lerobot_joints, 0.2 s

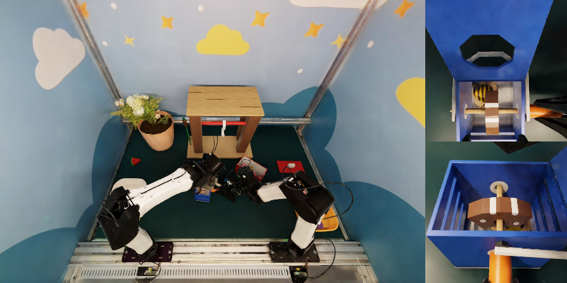R joints 37 106 37 31 -39 -26, 259 14 51, 12 86 -50, 99 -14 0, 15. L joints -46 90 69 -49 -14 -37, 268 77 140, 41 -7 -91, -16 -99 0, 32. Camera -105 57 884, 64 -2 -77, 0 -100 2
{"right_j1.pos": 37.2, "right_j2.pos": 105.8, "right_j3.pos": 37.3, "right_j4.pos": 30.5, "right_j5.pos": -38.8, "right_j6.pos": -26.4, "right_grip.pos": 17, "left_j1.pos": -46.4, "left_j2.pos": 90.1, "left_j3.pos": 69.4, "left_j4.pos": -49.2, "left_j5.pos": -14.3, "left_j6.pos": -36.7, "left_grip.pos": 35}

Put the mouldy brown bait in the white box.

{"right_j1.pos": 37.2, "right_j2.pos": 105.8, "right_j3.pos": 37.3, "right_j4.pos": 30.5, "right_j5.pos": -38.8, "right_j6.pos": -26.4, "right_grip.pos": 0, "left_j1.pos": -48.7, "left_j2.pos": 86.0, "left_j3.pos": 66.0, "left_j4.pos": -50.2, "left_j5.pos": -15.7, "left_j6.pos": -39.3, "left_grip.pos": 36}
